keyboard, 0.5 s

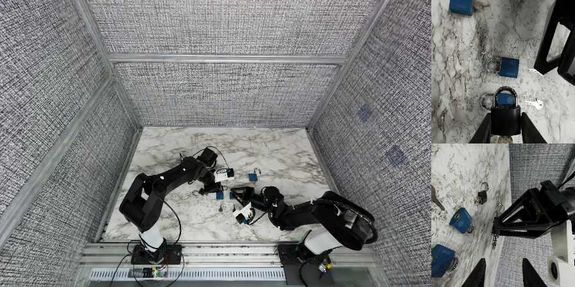R 91 782 351, -85 25 47, -22 -97 10, 38. L 23 803 385, 51 86 -2, 13 -11 -99, 32. Camera 887, 0 77 64, 100 -1 0

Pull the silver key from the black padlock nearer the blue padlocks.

R> d20 r2 s22 e21 l1 L> d41 r3 w2 k3 q20 j5 x32
